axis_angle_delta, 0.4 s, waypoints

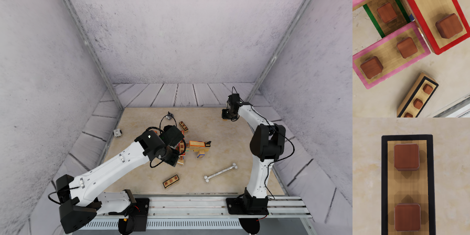R 534 -316 122, 46 -9 -88, -16 -99 2, 31. L 183 86 215, 19 -21 -96, -47 -88 10, 57. Camera -43 62 784, 65 0 -76, 0 -100 0

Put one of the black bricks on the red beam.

right position: -2.9 5.1 4.4; rotation: 0.03 -0.11 0.99 15.3; gripper: 0.0
left position: -2.8 0.7 -3.1; rotation: -0.26 -0.44 -0.86 16.4; gripper: 5.7
